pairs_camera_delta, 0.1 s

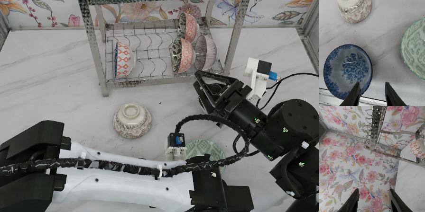R 79 -49 544, -71 -65 27, 7 33 94, 46. L 12 172 634, -22 4 98, 97 7 22, 39. Camera 708, 0 -58 -81

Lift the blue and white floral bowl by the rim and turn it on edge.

R: position x=+0 y=+0 z=+0 rotation rx=-0.1 ry=+0.1 rz=-0.1 grip=-1 | L: position x=+1 y=+2 z=+25 rotation rx=+0.3 ry=+1.0 rz=+0.7 grip=-1
